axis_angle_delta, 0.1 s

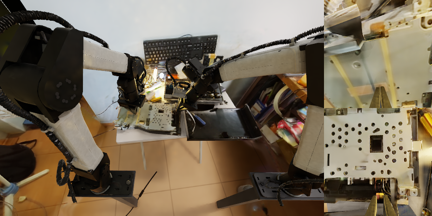R 299 34 57, 2 49 -87, 100 -8 -2, 9. L 285 235 52, 0 -1 -100, -26 -97 1, 1. Camera -99 106 525, 65 1 -76, 1 -100 0

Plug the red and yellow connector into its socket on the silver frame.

right position: 0.3 0.9 -1.1; rotation: -0.10 -0.97 0.23 0.8; gripper: 0.0
left position: -2.0 0.4 -2.1; rotation: 0.30 0.95 -0.02 4.9; gripper: 0.0
